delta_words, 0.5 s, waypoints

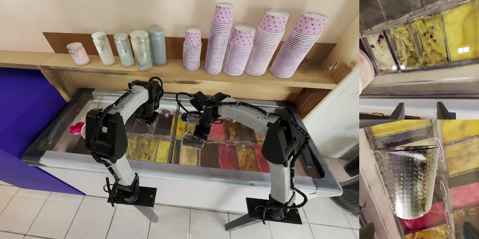R 106 636 461, -13 98 15, 31 -10 95, 94. L -175 601 488, -23 97 11, 90 26 -36, 35. Camera 783, 0 76 65, 100 0 0

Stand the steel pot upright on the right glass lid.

R left 1 down 12 near 5 tipnear 2 ccw 2 tipright 2 L left 197 down 35 away 52 tipaway 1 ccw 34 tipright 11 open 1
